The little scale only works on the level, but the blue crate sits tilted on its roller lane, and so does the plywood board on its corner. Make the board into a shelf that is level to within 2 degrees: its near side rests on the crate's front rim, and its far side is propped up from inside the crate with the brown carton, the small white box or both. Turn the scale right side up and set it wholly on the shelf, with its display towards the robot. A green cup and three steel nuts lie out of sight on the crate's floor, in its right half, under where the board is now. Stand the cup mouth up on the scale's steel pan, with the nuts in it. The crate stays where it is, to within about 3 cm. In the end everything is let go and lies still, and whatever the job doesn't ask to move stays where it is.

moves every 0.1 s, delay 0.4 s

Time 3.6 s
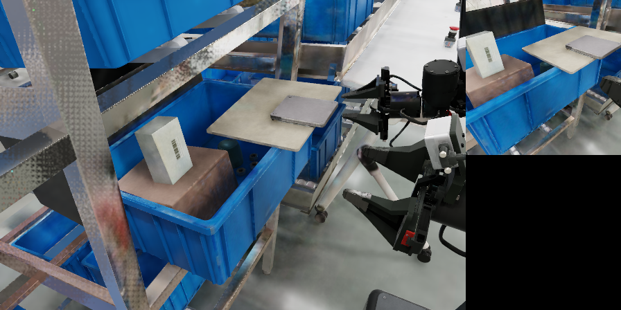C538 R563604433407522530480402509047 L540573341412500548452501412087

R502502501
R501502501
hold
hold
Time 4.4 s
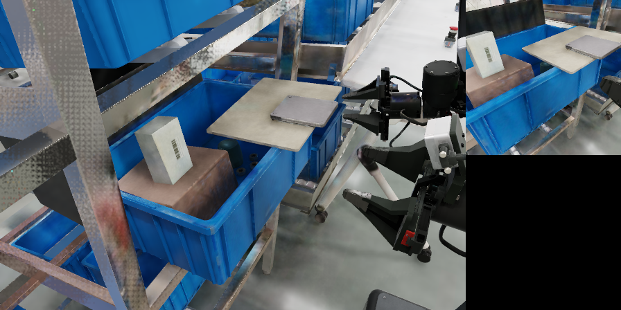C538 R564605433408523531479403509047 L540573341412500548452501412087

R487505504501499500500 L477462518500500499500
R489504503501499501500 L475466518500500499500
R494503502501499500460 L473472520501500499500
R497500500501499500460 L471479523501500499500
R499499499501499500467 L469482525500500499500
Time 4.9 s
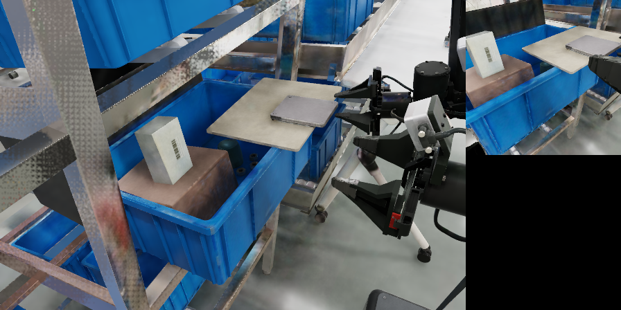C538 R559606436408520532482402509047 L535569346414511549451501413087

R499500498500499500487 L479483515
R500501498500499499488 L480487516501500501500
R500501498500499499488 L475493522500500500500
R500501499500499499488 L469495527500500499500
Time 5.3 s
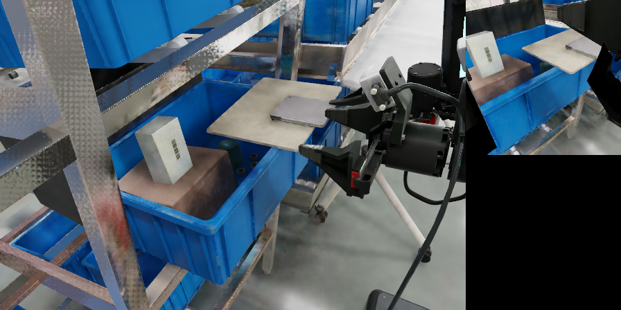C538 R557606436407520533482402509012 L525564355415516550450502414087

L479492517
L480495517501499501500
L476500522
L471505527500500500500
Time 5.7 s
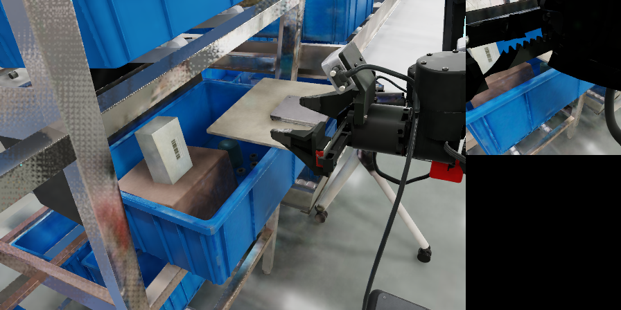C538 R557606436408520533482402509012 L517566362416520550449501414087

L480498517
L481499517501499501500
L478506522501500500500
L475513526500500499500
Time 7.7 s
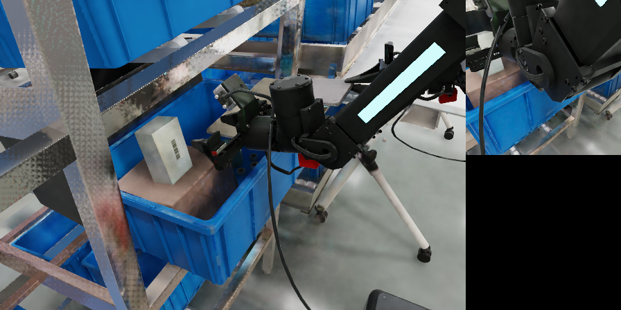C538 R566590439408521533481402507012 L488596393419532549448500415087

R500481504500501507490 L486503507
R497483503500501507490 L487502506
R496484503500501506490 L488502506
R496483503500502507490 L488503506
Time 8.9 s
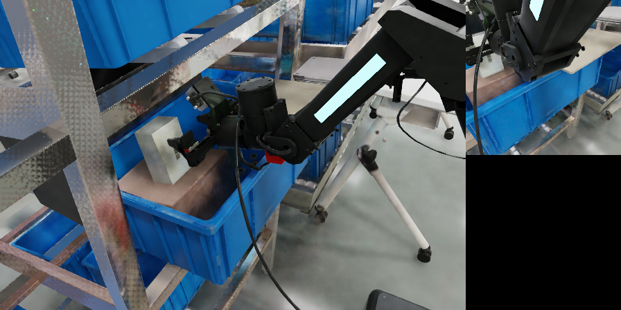C538 R568582441408515535486401507012 L478600400418531549449500414087

L497501501
L498500501
hold
hold
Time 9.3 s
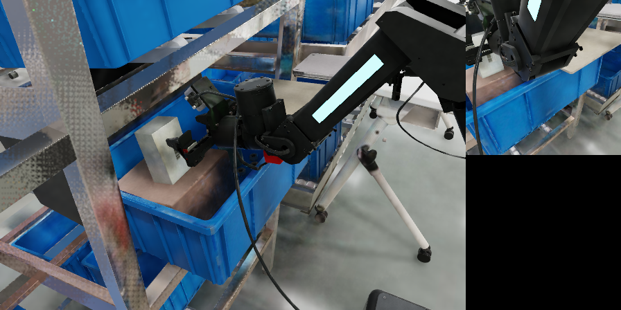C538 R568582441408515535487401507012 L477600400418531549449500414087

hold
hold
L494502504
L487504508
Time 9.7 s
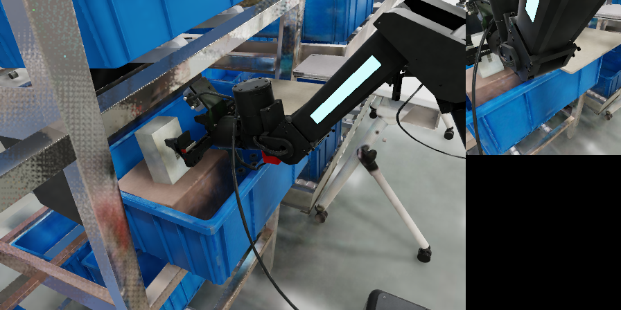C538 R568582441408515535486401507012 L476600400418531549449501414087

L484507510
L483509510
L484509510
L484508509
L491506505499500499495
L497504502499500499495
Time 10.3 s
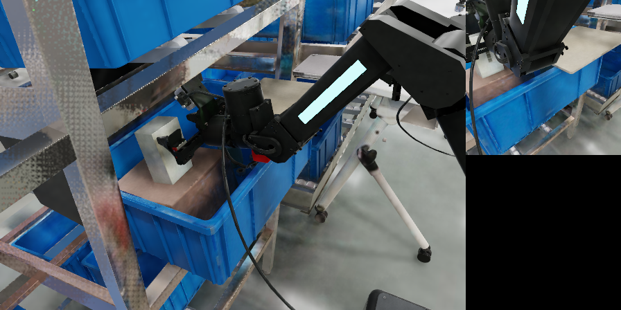C538 R568582441408515535486401507012 L470602404418530549449501414087

L500502500499500499495
L501501500499500500495
L501501500499500500495
L501501500499500500495
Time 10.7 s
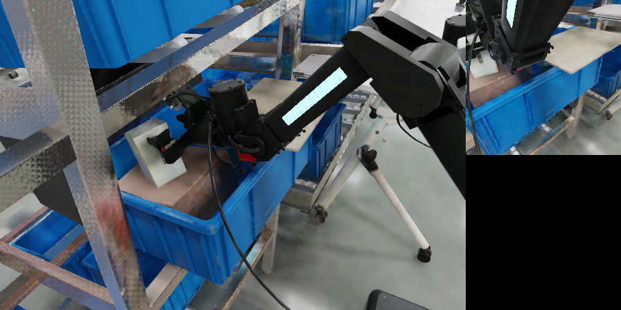C538 R568582441408515535486401507012 L466603406418531549449501414084

L501501500500500500495
L501501500500501500495
L501501500500501500495
L501500500500500500495
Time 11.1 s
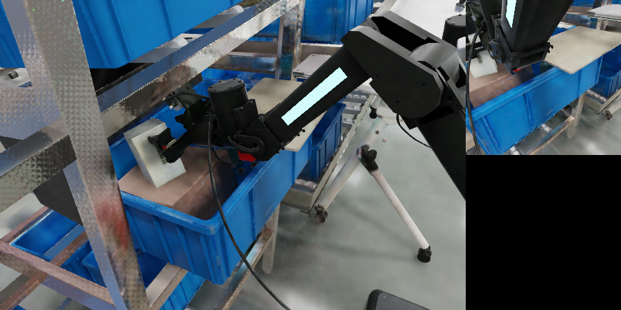C538 R568582441408515535486401507012 L466604406418531549449501414078

L500500500500500500495
L500500500500500500495
L500499500500500500495
L500499500500500500495
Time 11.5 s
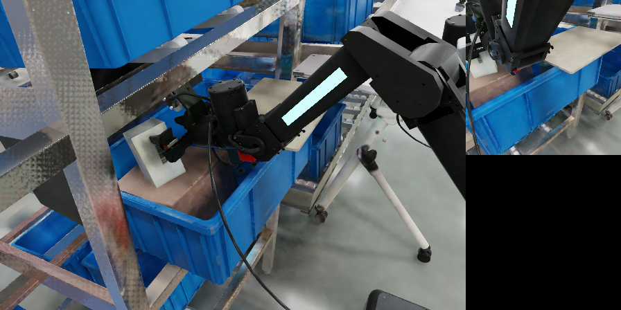C538 R568582441408515535486401507012 L467604406419531549449500414071

L500500500500500500495
L500500500500500500495
L500499500500500500495
L500500500500500500495
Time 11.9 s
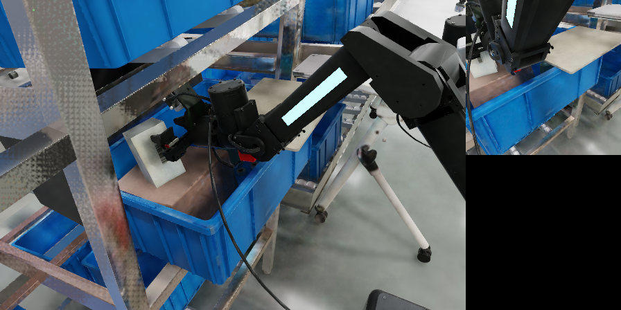C538 R568582441408515535486401507012 L467604406419531549449500414065

L500500500500500500495
L500500500500500500495
L500500500500500500495
L500500500500500500495
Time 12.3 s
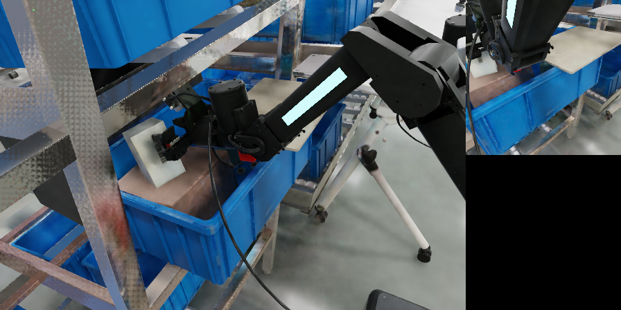C538 R568582441408515535486401507012 L467604406419531549449500414059

L500500500500500500495
L500500500500500500495
L500500500500500500495
L500500500500500500495
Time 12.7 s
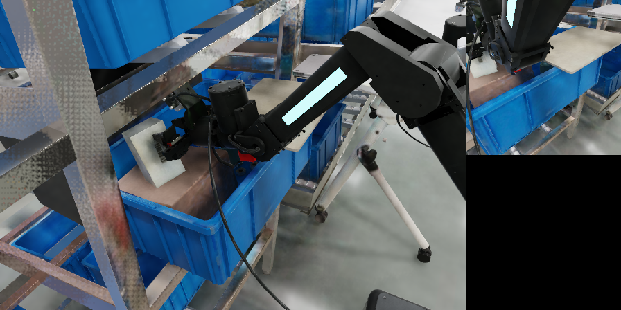C538 R568582441408515535486401507012 L467604406419531549449500414052

L500500500500500500495
L500500500500500500495
L500500500500500500495
L500500500500500500495
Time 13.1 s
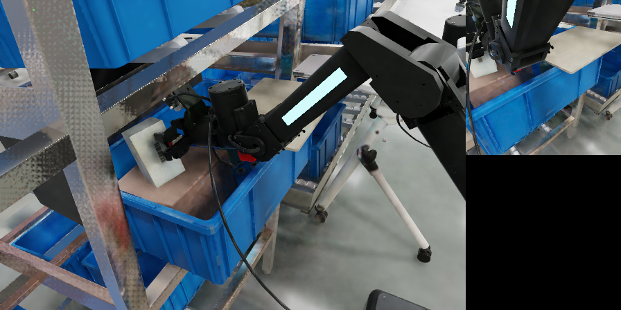C538 R568582441408515535486401507012 L467604406419531549449500414046

L500500500500500500495
L500500500500500500495
L500500500500500500495
L500500500500500500495
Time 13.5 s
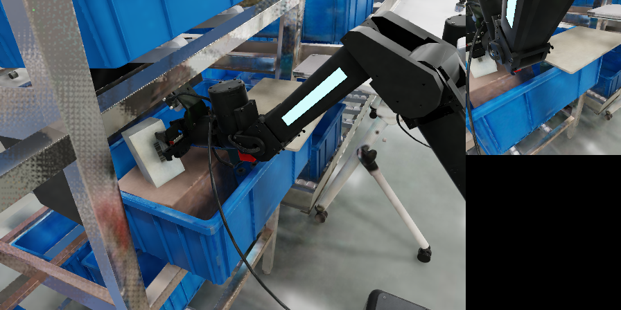C538 R568582441408515535486401507012 L467604406419531549449500414039

L500500500500500500495
L500500500500500500495
L500500500500500500495
L500500500500500500495
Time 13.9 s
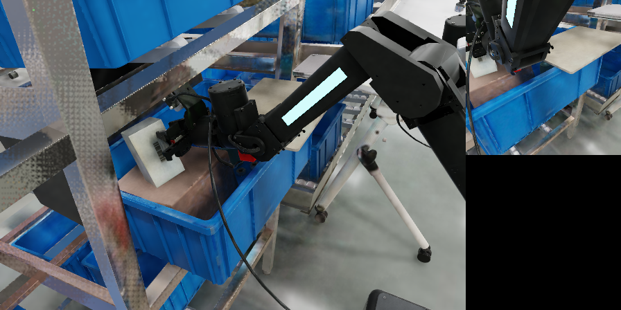C538 R568582441408515535486401507012 L467604406419531549449500414032

L500500500500500500495
L500500500500500500495
L500500500500500500495
L500500500500500500495
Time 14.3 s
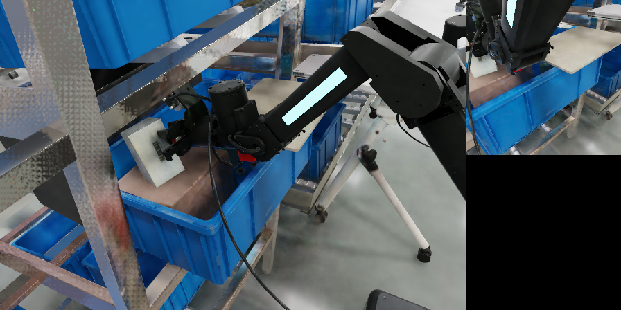C538 R568582441408515535486401507012 L467604406419531549449500414027

L493495499502499503495
L487490497504499506495
L475492491506496509495
L466499486506494510495
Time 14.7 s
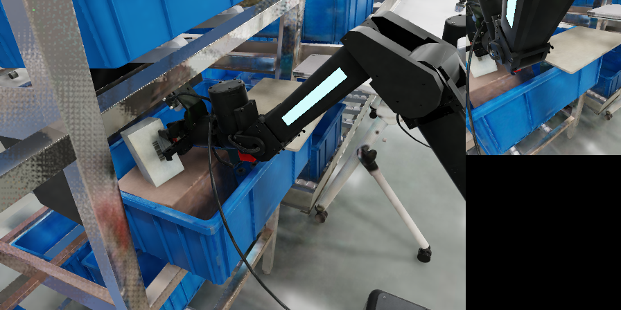C538 R568582441408515535486401507012 L467604406419531549449500414020

L475502488503495506495
L476504487503494505495
L471502488504494507495
L477508489504495506495
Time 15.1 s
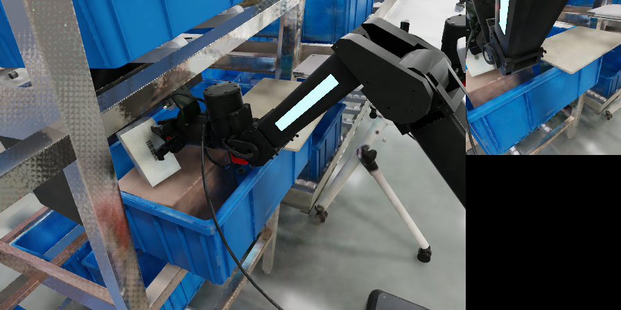C538 R568582441408515535486401507012 L459602405415521548451502413014

L487513488502496504495
L499511494501497502500
L505509497500498500500
L510506495498496497500
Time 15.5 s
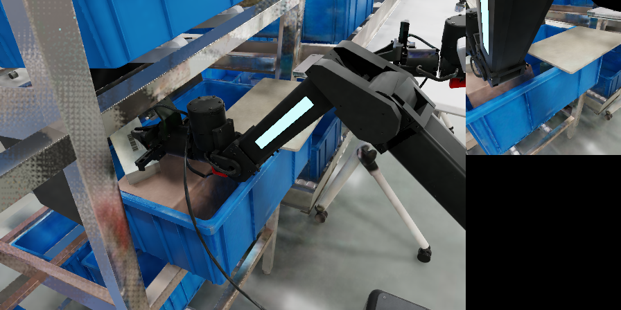C538 R568582441408515535486401507012 L450604400411513544456502410002

L514503493496495495500
L519499490495492494508
L524501489495491492500
L527508489494489489500
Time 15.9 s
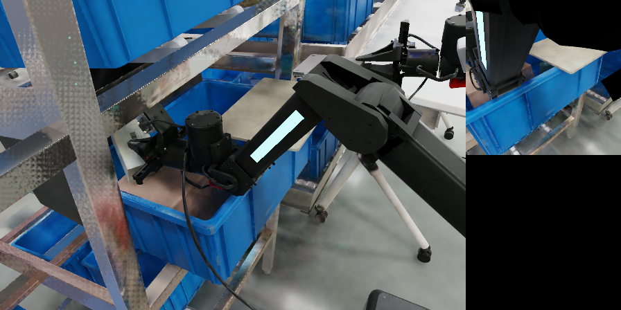C538 R568582441408515535486401507012 L452609398410514541459501409000

L529511490493488488500
L528516492493488486500
L528519493493488485500
L525523492494490484500
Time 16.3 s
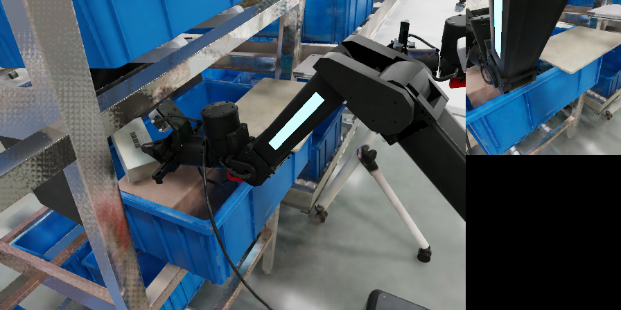C538 R568582441408515535486401507012 L460608395408525531467498405000

L521523491495492485500
L515519492497494488500
L511514494498496490500
L507510496499497492500
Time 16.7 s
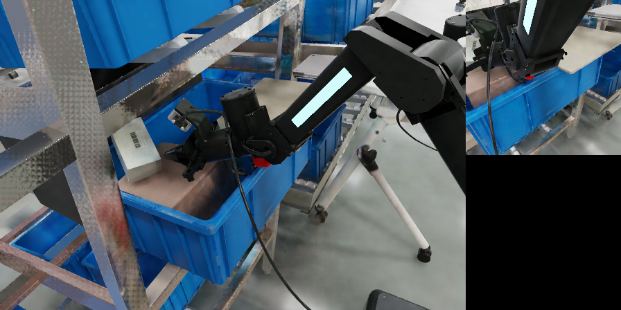C538 R568582441408515535486401507012 L471613394411543517478495403000

L506508497499498493500
L505508498499499494500
L503505499499499496500
L502504500500499497500
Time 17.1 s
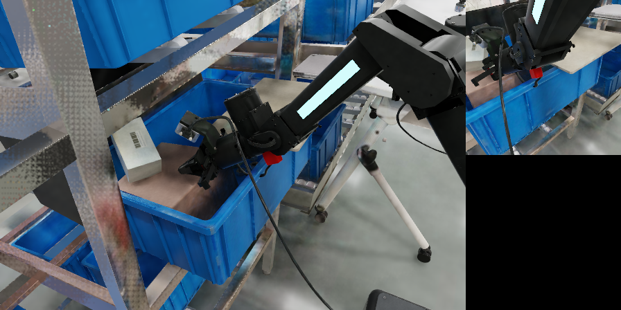C538 R568582441408515535486401507012 L476620392417555511482494402000

L503505500500499497500
L504508499499499496500
L504509499499499495500
L503506499500500497500
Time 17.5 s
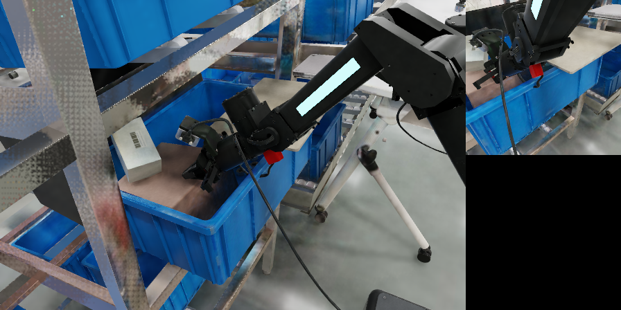C538 R568582441408515535486401507012 L477622391421561510483494402000

L501504499
hold
hold
hold
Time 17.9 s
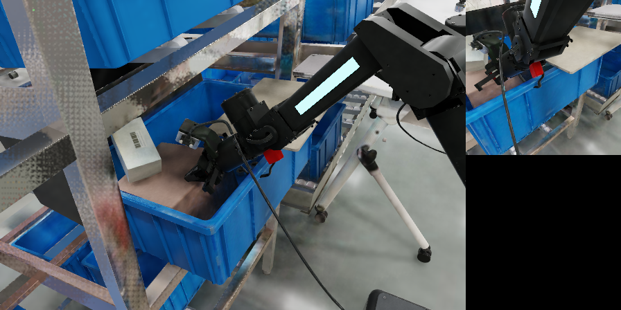C538 R568582441408515535486401507012 L479624391424564509483494402000

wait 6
L497496502500504500514
L493494504500508501510
L488489507501514502524
L486485510501519503518
L485484511501521503530
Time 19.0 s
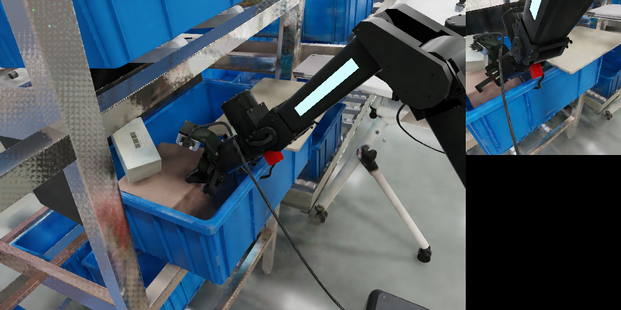C538 R568582441408515535486401507012 L478625391424564510482494402005

L485486511501522503521
L486488512501522503531
L486490511501522503521
L487495510501523503527
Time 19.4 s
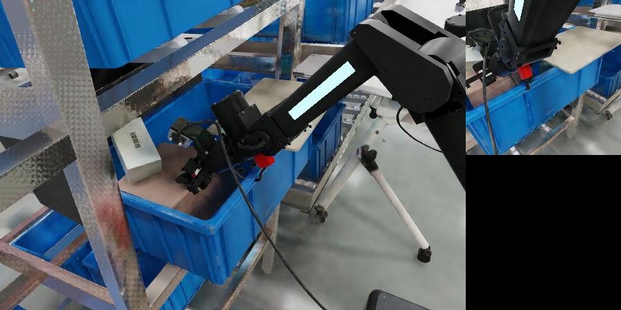C538 R568582441408515535486401507012 L474622392426563525464495407037

L487498510502524502517
L486500508502524501514
L487501507501524500506
L488502505501524499500
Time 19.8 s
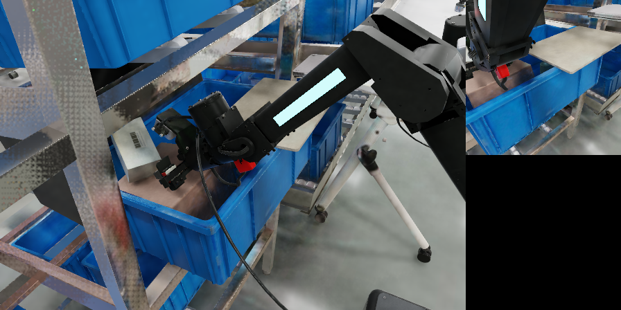C538 R568582441408515535486401507012 L467618395433560545442496419073

L489504504501524498500
L492505506500519497500
L495506507499515497500
L498507513498510497500
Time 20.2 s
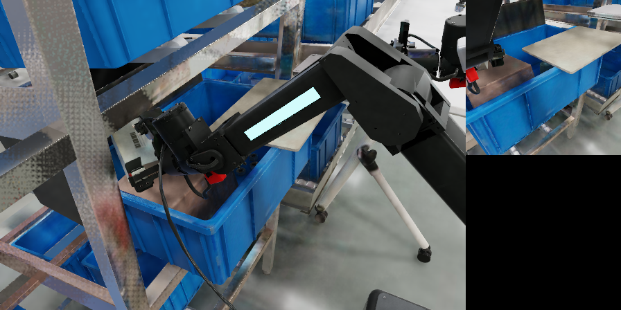C538 R568582441408515535486401507012 L460618397447558563422498437086

L500508517497507497500
L502506512497503497500
L502507511497502497500
L500507511497501498500
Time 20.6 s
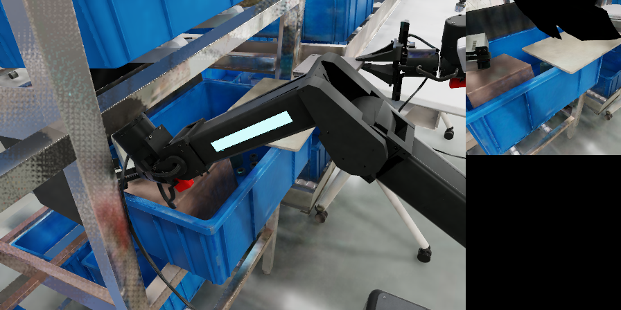C538 R568582441408515535486401507012 L455620398460559570413499451086

L499507509497501498500
L501507506497501498500
L502507505498501498500
L501507507498501498500
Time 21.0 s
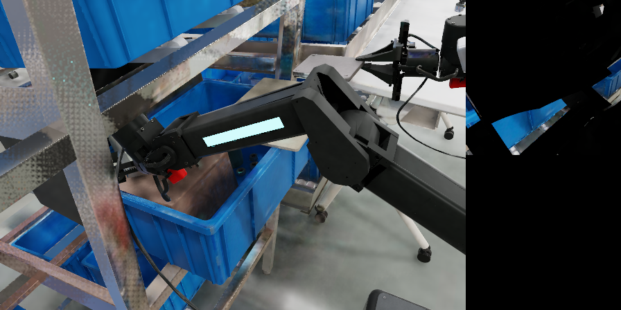C538 R568582441408515535486401507012 L454621403463561570411500453086

L500508508497501498500
L500509507497500498500
L502508505497500498500
L503508503498501498494
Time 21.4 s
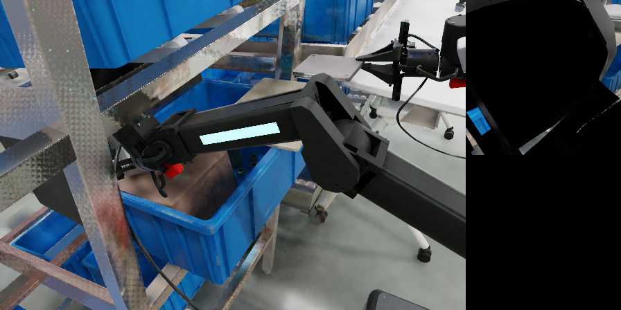C538 R568582441408515535486401507012 L452621405464563569411500454087

L504507501498501498494
L504507501498501498488
L505507501498501499488
L504506501498501499488
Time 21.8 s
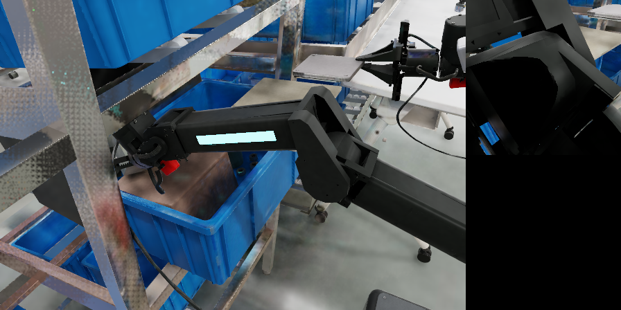C538 R568582441408515535486401507012 L451622406464564568412500453085

L503506499499500499488
L502506499499500499488
L503505500499500499488
L503505500499501498488
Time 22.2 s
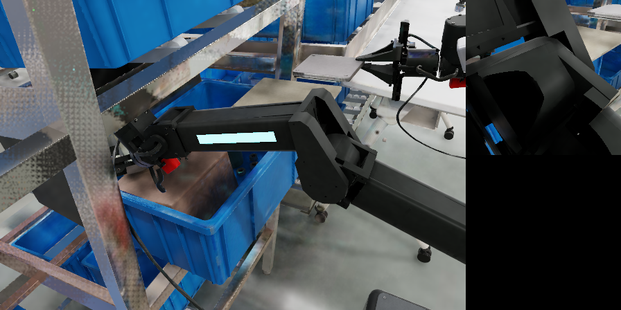C538 R568582441408515535486401507012 L452622407465564568411500454070

L503501501500501498488
L501495503502501500488
L499492504502501502488
L498492504502501502488
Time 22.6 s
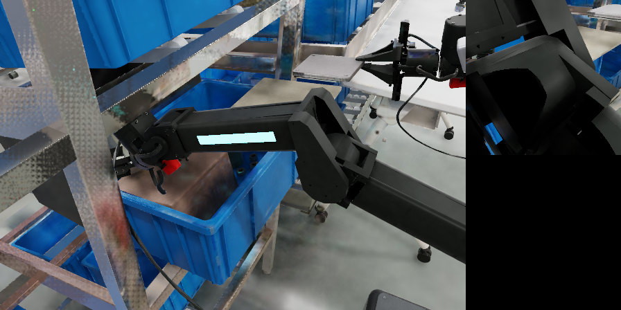C538 R568582441408515535486401507012 L452625406465567566412500453054

L498493502502500502488
L498495501501500501488
L499497501500500500488
L500500500500500500488
